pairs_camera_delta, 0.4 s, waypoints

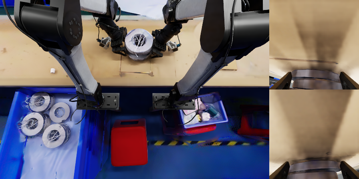R 93 -222 609, -41 24 88, -8 95 -30, 91. L -51 -233 609, 41 31 86, 6 -95 32, 86. Camera 558, 0 -24 -97

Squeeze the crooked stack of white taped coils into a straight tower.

R: position x=-26 y=-12 z=-13 rotation rx=+2.3 ry=-8.1 rz=+0.0 grip=-6 | L: position x=+28 y=-5 z=-11 rotation rx=+1.6 ry=+6.8 rz=+0.9 grip=-17
